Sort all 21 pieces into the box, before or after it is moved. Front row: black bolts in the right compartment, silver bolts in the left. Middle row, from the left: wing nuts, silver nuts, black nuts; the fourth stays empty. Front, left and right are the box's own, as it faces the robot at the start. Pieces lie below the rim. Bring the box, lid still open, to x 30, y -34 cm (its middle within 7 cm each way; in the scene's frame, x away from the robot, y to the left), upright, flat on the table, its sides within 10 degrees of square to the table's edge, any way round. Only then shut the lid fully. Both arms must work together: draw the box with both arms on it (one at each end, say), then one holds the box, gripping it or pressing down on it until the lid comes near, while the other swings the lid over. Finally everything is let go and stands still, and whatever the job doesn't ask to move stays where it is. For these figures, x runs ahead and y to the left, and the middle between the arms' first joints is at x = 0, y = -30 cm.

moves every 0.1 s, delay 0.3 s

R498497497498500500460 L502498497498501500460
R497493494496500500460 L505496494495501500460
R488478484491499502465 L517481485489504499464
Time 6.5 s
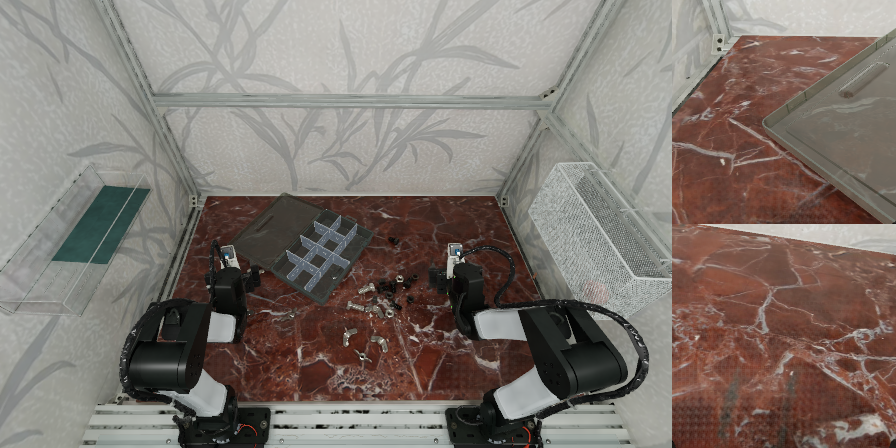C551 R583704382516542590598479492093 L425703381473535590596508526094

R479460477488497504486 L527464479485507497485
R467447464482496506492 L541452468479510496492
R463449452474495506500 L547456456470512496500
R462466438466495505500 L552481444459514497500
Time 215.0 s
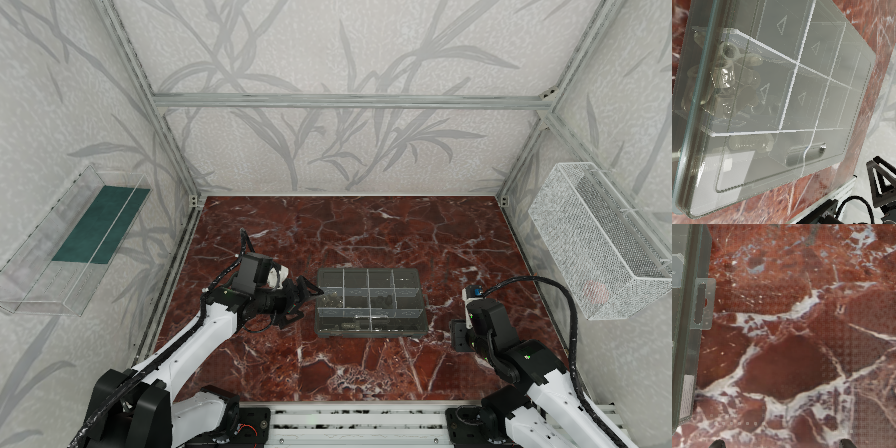C551 R577701336499578563600500501049 L484692346573563526557423528085

L502485505507502496500
L502486505507501497500
L502487505506501497500
L502491504504500498500
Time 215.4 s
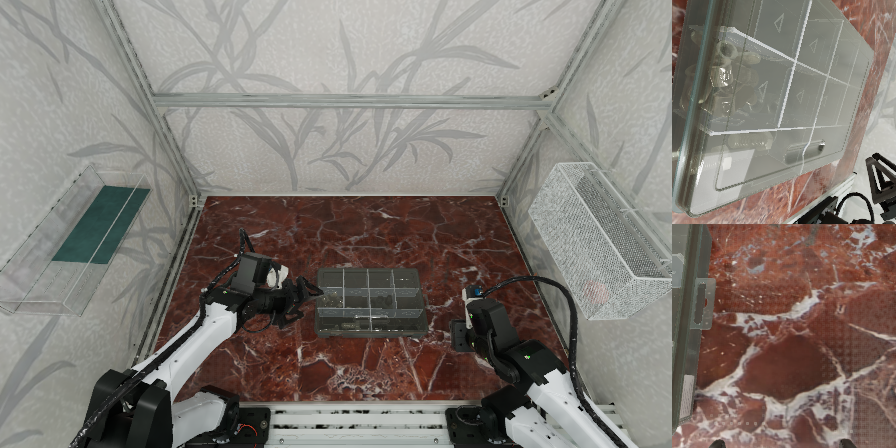C551 R577701336499578563600500501049 L484692345574562526557422527085

L501496503
L500498503
L500499502
hold
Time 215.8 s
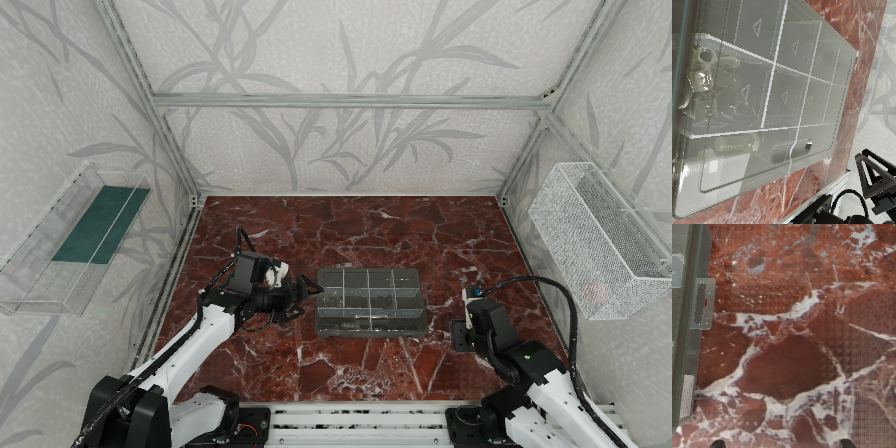C551 R577701336499578563600500501049 L485689346576559528555419522085

hold
hold
hold
hold
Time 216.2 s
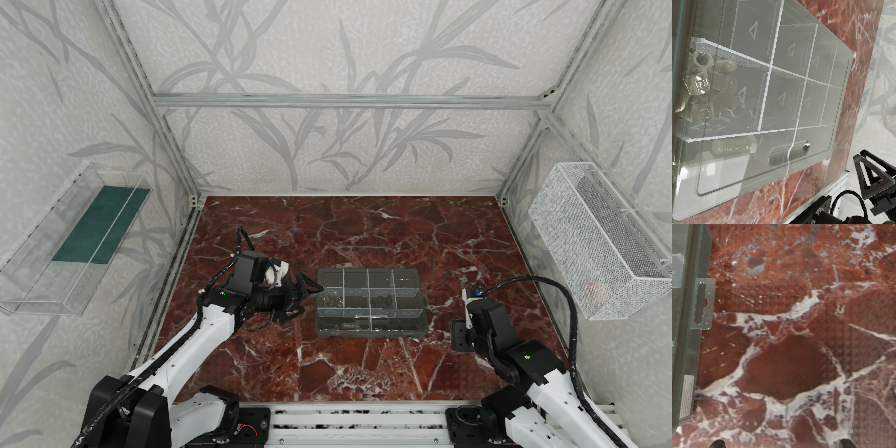C551 R577701336499578563600500501049 L485688347576558529554419521085

hold
hold
hold
hold
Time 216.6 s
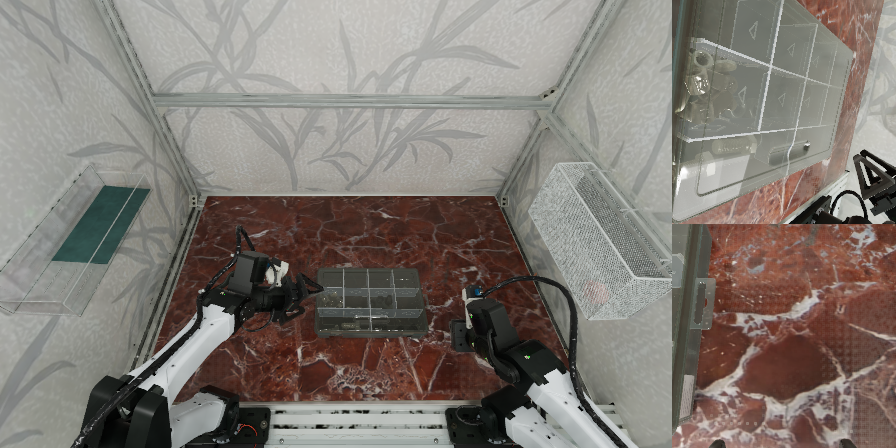C551 R577701336499578563600500501049 L485688347576558529554419521085

hold
hold
hold
hold
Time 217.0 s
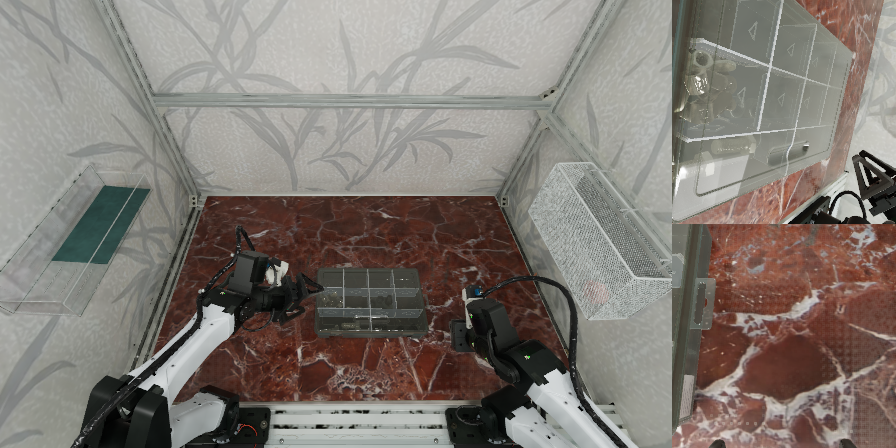C551 R577701336499578563600500501049 L485688347576558529554419522085

done
